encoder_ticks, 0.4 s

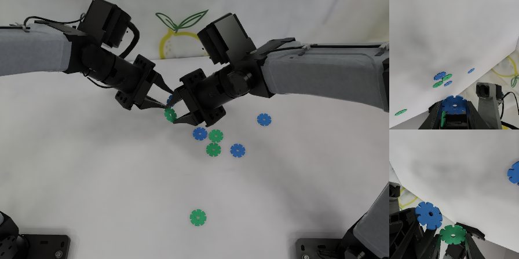R joints 39 102 61 -17 -35 93, 264 21 91, -1 72 -70, -70 -50 -51, 31. L joints -27 104 63 -24 39 -80, 305 40 84, 1 -71 -71, 70 -50 51, 31. Camera -68 -29 640, 47 1 -88, 1 -100 -1
2487,3212,2744,1857,1655,3106,31,1745,3232,2762,1776,2488,1136,31

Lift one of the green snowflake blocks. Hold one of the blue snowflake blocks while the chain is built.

2485,3225,2752,1853,1652,3098,20,1745,3232,2762,1776,2488,1136,21
